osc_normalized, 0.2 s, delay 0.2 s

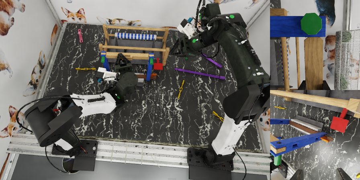R 405 -110 223, 8 59 -80, 28 -78 -55, 43. L 373 126 212, 95 31 -3, 3 0 100, 20. Camera -33 35 801, 40 3 -92, 8 -100 1

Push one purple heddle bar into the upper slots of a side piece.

[0.055, -0.121, -0.035, -0.075, -0.101, 0.079, 0.05, 0.000, 0.000, 0.000, 0.000, 0.000, 0.000, 1.00]
